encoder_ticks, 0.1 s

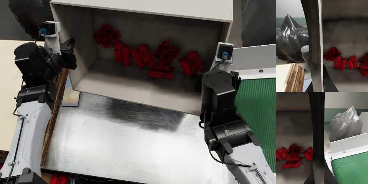R joints 17 98 80 -2 29 8, 518 -156 297, 93 -22 -29, -22 -98 3, 6. L joints 12 119 104 -2 23 6, 622 289 284, 94 -20 -27, -21 -98 1, 6. Camera 161 -5 849, 44 11 -89, 4 -99 -10
2243,3158,2961,2022,2379,2136,6,2180,3401,3234,2022,2305,2113,6

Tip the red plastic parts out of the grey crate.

2250,3155,2946,2126,2335,2123,0,2166,3387,3236,2081,2337,2110,0
